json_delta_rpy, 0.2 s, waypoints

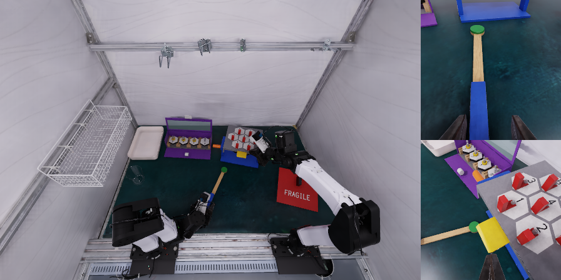R 361 -141 228, 55 60 -58, 74 -68 0, 0. L 185 70 45, 77 -49 -41, -52 -85 6, 41. Camera -133 64 887, 66 -1 -75, -2 -100 0

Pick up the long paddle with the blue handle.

{"right": {"position": {"x": 0.0, "y": 0.2, "z": 0.1}}, "left": {"position": {"x": -0.4, "y": 10.1, "z": -1.4}, "rotation": {"roll": 0.0, "pitch": -0.3, "yaw": 1.3}, "grip": 0.45}}
